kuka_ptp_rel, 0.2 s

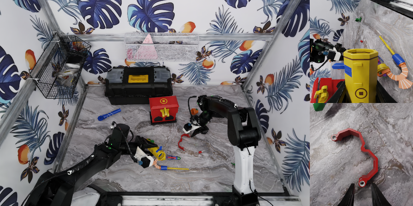R joints 12 128 93 -65 -29 -112, 356 -145 30, -25 44 -86, 86 52 2, 28. L joints -25 68 28 -1 48 90, 207 67 145, 14 -89 -44, -59 28 -76, 41. Camera -122 54 900, 63 1 -78, 1 -100 0

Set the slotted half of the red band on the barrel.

R: PTP_REL {A1 0.25, A2 0.04, A3 -0.68, A4 0.85, A5 -0.03, A6 0.26}
R: GRIP(27.2)
L: GRIP(0.0)
